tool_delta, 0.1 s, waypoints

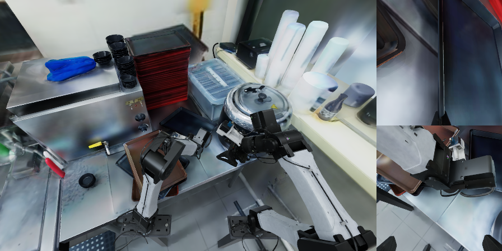R 147 536 339, -61 72 32, 47 1 88, 86. L 6 785 552, -26 64 72, 46 -57 68, 2. Camera 829, 1 76 65, 100 -2 0

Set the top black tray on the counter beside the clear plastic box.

R499500500501500501501 L509514508494511493498
